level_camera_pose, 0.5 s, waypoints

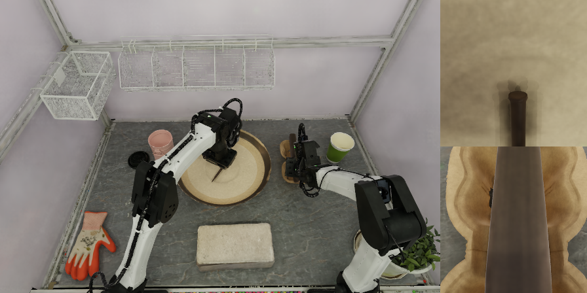R 275 807 561, 7 74 67, 100 -2 -9, 55. L -7 753 528, 10 98 14, 85 -1 -53, 27. Camera 877, -1 78 63, 100 2 0
R569702390507574567600498491055 L498688382510598514585499447027

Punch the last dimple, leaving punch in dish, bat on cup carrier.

R569697386507576565600498492055 L497681381513597519585499447028
